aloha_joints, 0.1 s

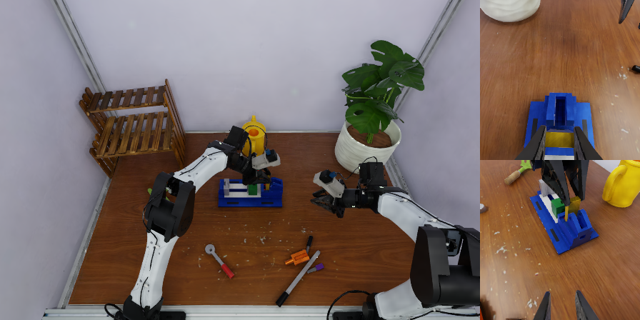R joints -3 88 51 -23 -51 -54, 338 -189 127, 34 76 -56, 91 -41 -1, 25. L joints -26 133 112 -39 44 52, 435 -43 106, -1 -78 -63, -100 1 0, 28. Camera -108 43 882, 63 1 -78, 0 -100 -1
[-0.457, 2.317, 1.949, -0.689, 0.772, 0.909, 0.31, -0.054, 1.536, 0.889, -0.404, -0.882, -0.934, 0.27]

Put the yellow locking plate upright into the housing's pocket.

[-0.456, 2.333, 1.957, -0.691, 0.778, 0.920, 0.27, -0.054, 1.536, 0.889, -0.404, -0.882, -0.934, 0.28]
